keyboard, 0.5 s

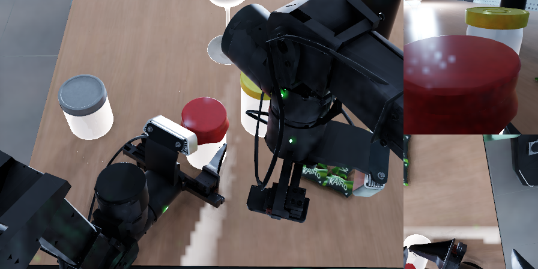R 69 550 328, -2 100 1, -28 1 -96, 86. L -32 661 465, 57 9 82, 82 1 -57, 63. Camera 705, -4 81 59, 100 5 0

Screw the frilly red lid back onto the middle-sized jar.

R> r1 L> a29 f9 w44 q7 x40
